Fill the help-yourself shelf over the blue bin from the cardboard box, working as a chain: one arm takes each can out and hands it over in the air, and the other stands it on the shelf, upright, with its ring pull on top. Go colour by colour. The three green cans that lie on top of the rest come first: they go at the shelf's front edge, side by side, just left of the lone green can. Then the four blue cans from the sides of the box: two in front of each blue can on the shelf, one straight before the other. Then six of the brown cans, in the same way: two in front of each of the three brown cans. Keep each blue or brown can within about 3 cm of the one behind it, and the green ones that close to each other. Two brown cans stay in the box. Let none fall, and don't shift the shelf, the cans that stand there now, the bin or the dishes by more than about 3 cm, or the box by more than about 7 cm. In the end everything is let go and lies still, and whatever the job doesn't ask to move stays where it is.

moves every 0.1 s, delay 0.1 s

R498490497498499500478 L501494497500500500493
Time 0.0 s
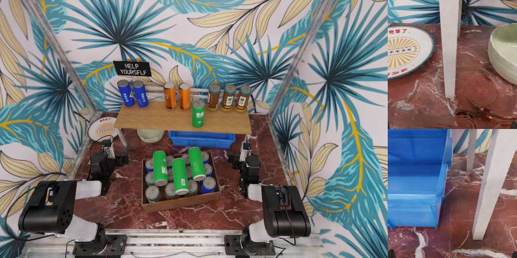C552 R562701373501535594600500499094 L405701371494535594600499507094

R496480493496499500478 L503489493500500500493
R491455487493497499489 L506476486500500500495
R487434484490496499500 L509466480
R479427478485495498500 L513460474500502500500
R475439469478495498500 L514462470499502499500
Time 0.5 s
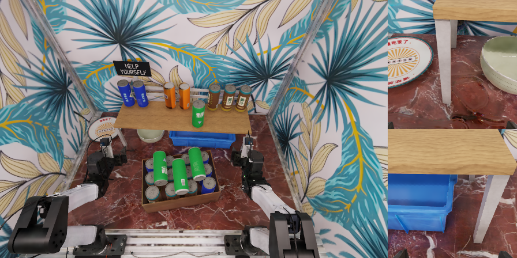C552 R560684370498536593600500502073 L407691368495531595600499505087

R466462460470495497500 L518465471499504499500
R461475454467496497500 L521465473500506499500
R453482451468497496500 L525461477503509499500
R451484451470499496500 L527456479506511499500
R449493453471502495500 L531454482509513499500
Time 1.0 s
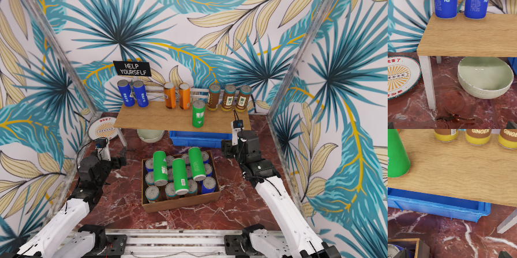C552 R539658359486556582599500517073 L416673357503523597600498497087

R450496455473504494500 L535452483512516498500
R451497457476505494500 L535454485513517498500
R453495460478505494500 L534454487514517499500
R467507468482506495500 L528459490512514499500
R480519474485506495500 L523462492512511500500
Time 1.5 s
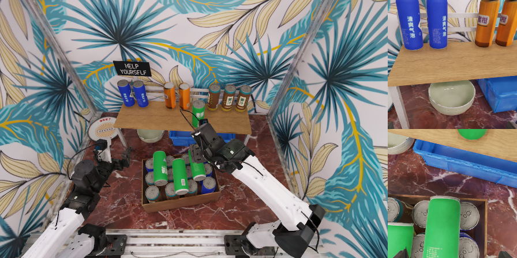C552 R509654344483578560597501526073 L427660352521511597598497479087

R498530482489506495500 L514469494510507500500
R504530490493506497500 L508473496509504500500
R506522495496504498500 L504476497508503500500
R503509498498503500500 L504477498507502500500
R500496500501502502500 L503478498507502500500
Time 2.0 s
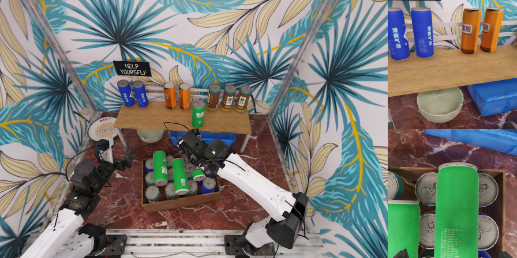C552 R506665339491586550598498522073 L431656350527507596596498473087

R500495500 L503478498507502500500
R501495500 L502481498506502500500
R501495500 L502488498504501500500
R501495500 L501495499
R501495500
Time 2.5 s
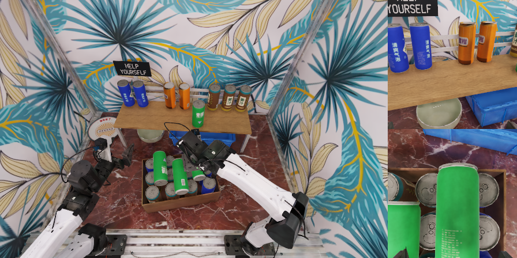C552 R506665339491586550598499521073 L432651350529501596596500471087

R501495500
R501495500
R501495500
R501496500
R501497500
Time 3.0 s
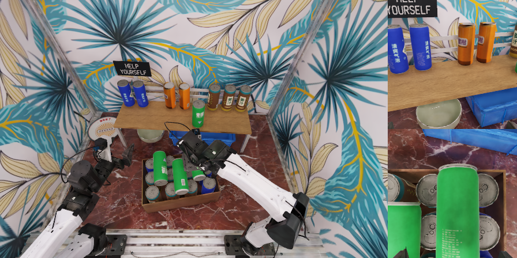C552 R506664339490586550598500520073 L432651350529501596596500471087

hold
hold
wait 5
R504511497
R507521495
R506529495
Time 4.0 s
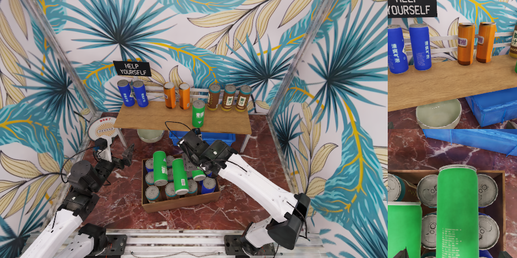C552 R507665338490586550598500520073 L432651350529501596596500471087

R502531498
R497528503
R496527504
R496524504
R496522504
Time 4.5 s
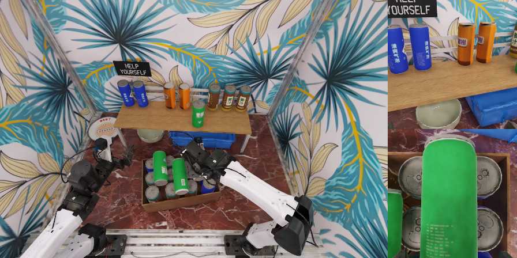C552 R509675336492587549598498520073 L432651350529501596596500471087

R496520503
R497519503
R497514503
R498509502
R498506502
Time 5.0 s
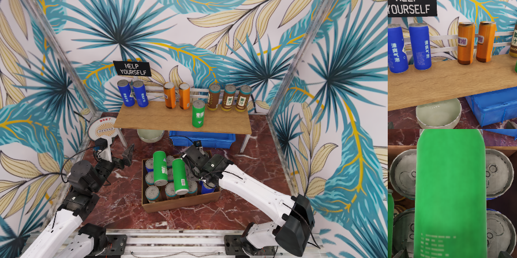C552 R508681337491586550598499520073 L432651350529501596596500471087

R499506501
R500507500
R500507500
R501506500500500499471 L506499501498503498500
R500502500500500500471 L512498501497506496500
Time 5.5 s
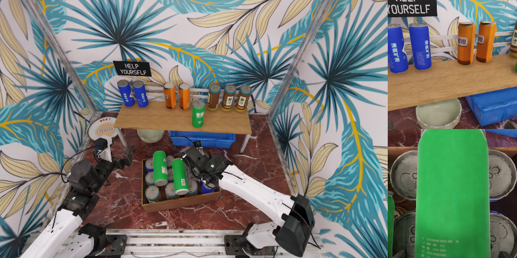C552 R508682337490586550598499520059 L432651350529501596596500471087

R500501500500500500485 L525495501493511493500
R501501500500500500488 L536496501489517490500
R501490501501500500488 L546496501486521487500
R500479502501499500488 L550496500484524486500
R500454504504498502490 L554498499483525485500
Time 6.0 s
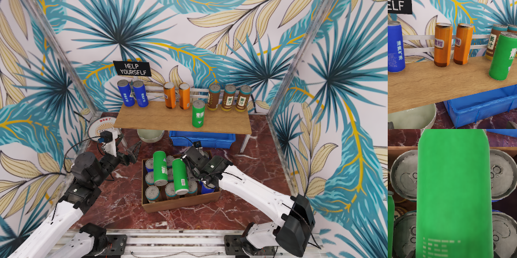C552 R508682337490586550598500520056 L443647352544506590589488457087

R499430508507498504490 L554496497482526484500
R495428518517495512490 L554494496482526483500
R496440523525492517490 L554493495482526483500
R498462524529490519490 L554493494482527483500
R493468527533488522490 L554492494483527483500
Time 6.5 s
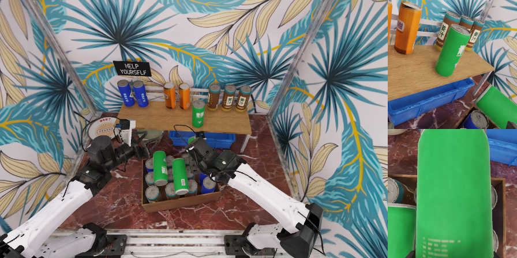C552 R510666339482578559597504525056 L464645354570513570568461438087

R484464533537486526490 L551489494485526483500
R477456537540484530490 L548485494487525484500
R474446537543484532490 L538484493490520486500
R473436536546483533490 L528484493493516488500
R474430530543484531490 L516488492497511492500
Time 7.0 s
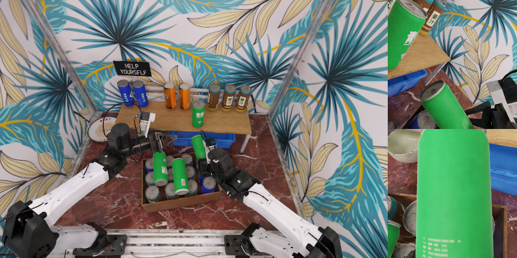C552 R512674348459553574591514540056 L483643354589510544540437434087

R476425524540486528490 L508491494499507494500
R479423516533489523490 L504493496500504496500
R481428511528491519490 L502494497501503497500
R485438507522493515490 L502496498501502498500
R489448505518495512490 L502497498
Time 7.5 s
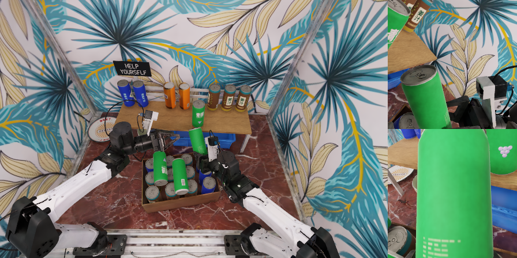C552 R509668353447531579585519550056 L485642353591507540534434433087

R491454505516496510490 L501498499
R492457504515496509490
R493459504514497509490
R494462504512498508490
R496467504511499507490
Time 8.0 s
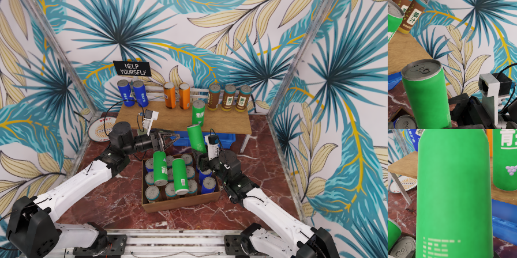C552 R507663353443523579582520554056 L485640353592505538532434432087

R497472504509500506490 L500502500
R498476503507500505490 L500502500
R499482503505500503490 L500502500
R500488502503500502490 L500502500
R500496501 L500502500
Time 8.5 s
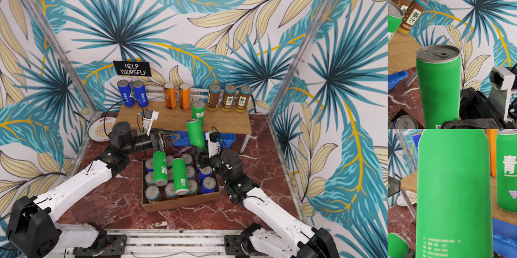C552 R506656354441514580580520556056 L485640353592505538532434432087

R500502500 L500502500
R500505500 L500502500
R500505500 L500502500
R500504500 L499502501
R500504500 L499502501
R500504500 L499502501
R500504500 L499502501
R500504499 L499502501
R500503499 L499502501
R500503499
R500503499
R501502499
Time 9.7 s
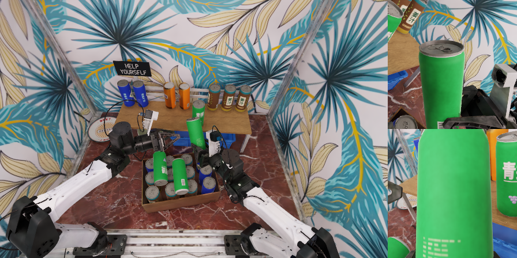C552 R506655354441513580580520556056 L486640353592505538532434432087

R501502500
hold
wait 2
L509504505501499500500
L518507511502498499500
L534508520504498498500
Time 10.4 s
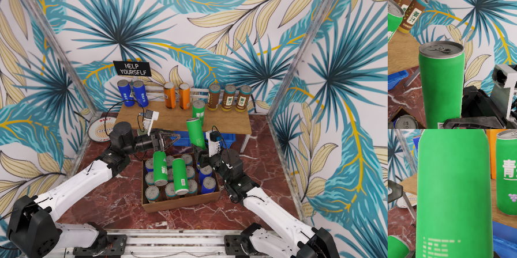C552 R506655354441513580580520556056 L486642353592506539533434432087

L545503525506497497500
L545490525507497496500
L539476522509497495500
L527469517509497494500
L519472513508497495500
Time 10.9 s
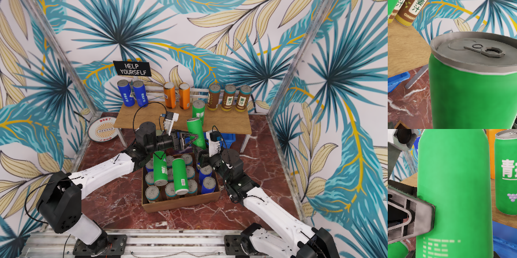C552 R506655354441514580581520556056 L503650361592508539534434434087

L510478508506498496460
L505481504505499497460
L502483504504499497476
R498497499 L499487506503498498489
R498497499 L499487506503498498489
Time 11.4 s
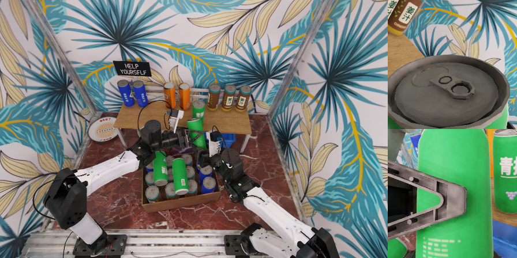C552 R507656354442515580581520555056 L507647362592505538532435431056

R499497499 L499487506503498498489
R499498499 L499487506503498498490
R499498499 L499488506503498498490
R498499498 L498489505502497498490
R498501498 L498491505502497498490
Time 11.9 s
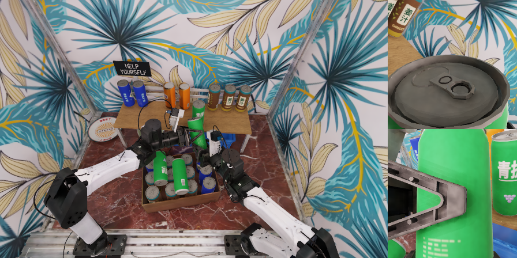C552 R507655355442513581581519555056 L508646362592505538532436430056

R498502498499499500519 L498492505501497498490
R498502498499499500519 L498492504501497498490
R498504498498499499515 L498493503502498498490
R500514500495500497500 L500491496502502498490
R500518501494501496500 L502490492503504498490
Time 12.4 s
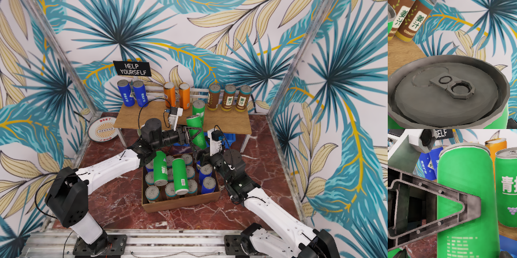C552 R506651354441507580580519557074 L507647366590505544537435433056

R501518502494501496500 L503490491503504498490
R501518502494501496500 L503491491503504498490
R501518501494501496500 L502490492503504498490
R506515494494501496500 L501491493503504498490
R510511487496500497500 L501491494503503498490
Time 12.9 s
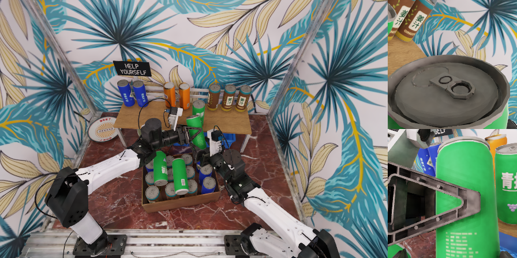C552 R507652354441510580580519556074 L507647365590505543536435433056

R512506471493502496500 L501491495502502498490
R512501459490505494500 L500493497
R499504459483509488500 L491493504504496502490
R489507468477513484500 L483491510508492505490
R487508478474518480500 L469487518514484511490
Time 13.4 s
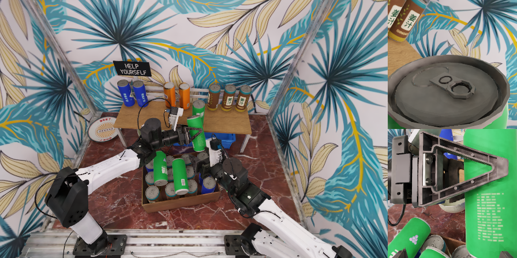C552 R503649337440524576580521556074 L507645364591503541534438430056

R491518483472522476500 L456485526519478516490
R496523482471524474500 L446486534522472520490
R499521480472524474500 L444489539524470523490
R503518479475524476500 L451496545523469525490
R505520479476522476500 L457500549523469526490
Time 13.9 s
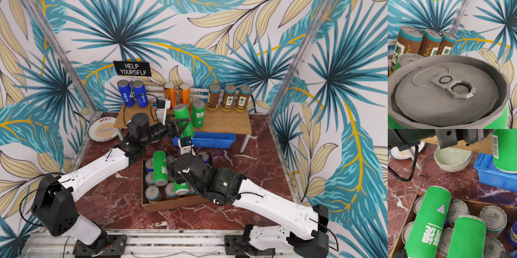C552 R488651329460560569591516539074 L492637373578503563559463428056

R513532483480519478500 L478507557520472524490
R518538488484516480500 L496515566517475522490
R524539493489513484500 L509528560510481516490
R518532496493509489500 L512538548505487512490
R513519499496506494500 L511535531502492508490
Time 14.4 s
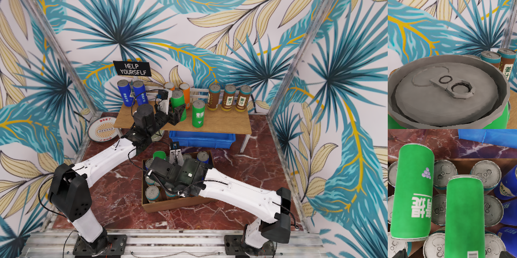C552 R487662323486581557598503519074 L487640395555502583583495445056

R511515500498504494500 L512523522502495504490
R510511501499502494500 L508508514503497502490
R510510501499502494500 L504500509504497500490
R510510501499501494500 L502499506503497500490
R510510501499501494500 L501501505502497501490
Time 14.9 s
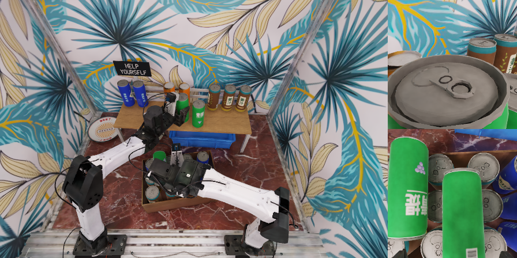C552 R488663323487582556598504517074 L490646400554504584584498446056

R509508501499501494500 L501504505
R506505501500501496500 L502506505
R504502502 L502506504
R502501502 L501507503
R502500503 L500505502
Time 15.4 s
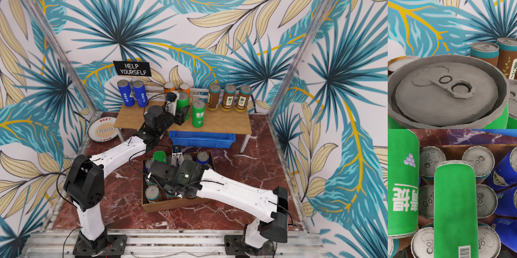C552 R490666322491583555599499517074 L490645401552502585585499448056

R501499503 L500502501
R501499502
hold
hold
hold
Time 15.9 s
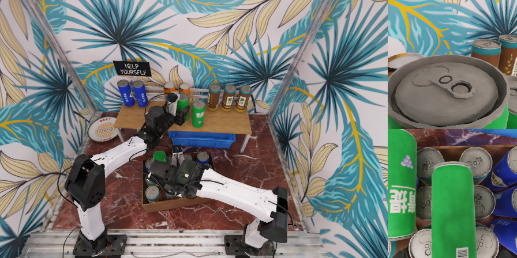C552 R490666323492583555599499516074 L490646401552503586586500448056

hold
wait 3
R500508500 L500511501
R500517500 L501520501
R500524500 L500528501
R497520501501500503500 L499534500
